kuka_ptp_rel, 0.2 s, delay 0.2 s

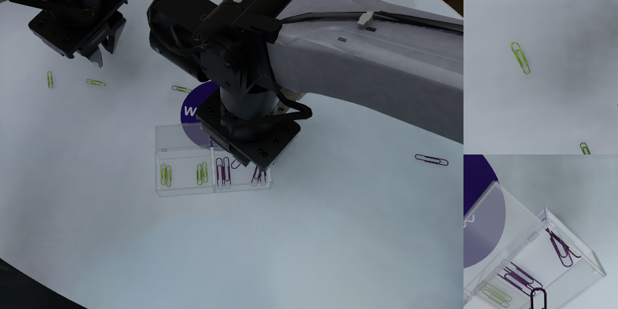R joints 50 117 97 -70 0 93, 247 -10 77, -1 0 -100, -69 -72 1, 9. L joints -19 120 106 -74 0 -70, 393 181 96, 3 0 -100, 78 -63 3, 24. Camera 55 18 567, 36 -2 -93, -4 -100 0

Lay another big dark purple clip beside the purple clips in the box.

R: PTP_REL {A1 -0.23, A2 0.15, A3 -1.28, A4 1.69, A5 -0.22, A6 -2.50}
R: GRIP(4.3)
L: PTP_REL {A1 0.79, A2 1.06, A3 -0.25, A4 1.32, A5 0.13, A6 -3.07}
L: GRIP(22.8)
